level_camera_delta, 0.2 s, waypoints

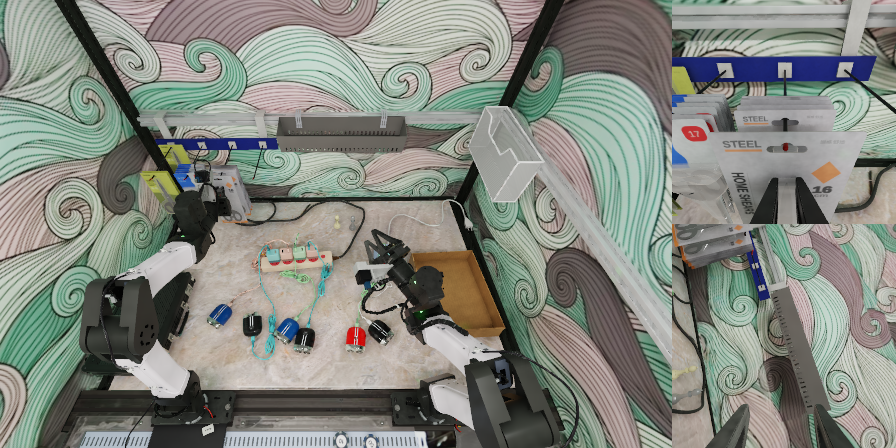R 89 605 450, -58 -18 80, 29 -96 0, 46. L -366 612 647, -1 15 99, 100 1 0, 12. Camera 883, -1 77 64, 100 1 0

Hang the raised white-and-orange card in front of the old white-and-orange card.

R500500500500500500499 L500504500499500499494
